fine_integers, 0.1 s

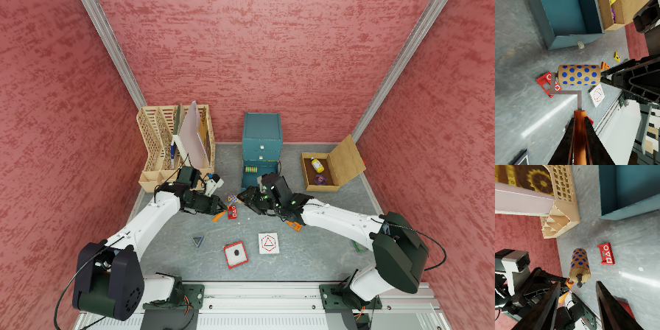R 299 69 147, 34 74 -58, -12 -57 -81, 49. L 268 147 137, 12 -68 -72, -36 -71 61, 15. Camera -47 59 799, 63 -1 -78, 0 -100 1
29911,6876,14709,-21770,3341,-3129,4864,26806,14674,13653,23705,-3900,3198,1545

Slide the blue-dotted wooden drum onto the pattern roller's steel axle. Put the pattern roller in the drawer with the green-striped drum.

29755,6298,14930,-21775,3404,-3200,4936,26793,14676,13649,23707,-3897,3190,0
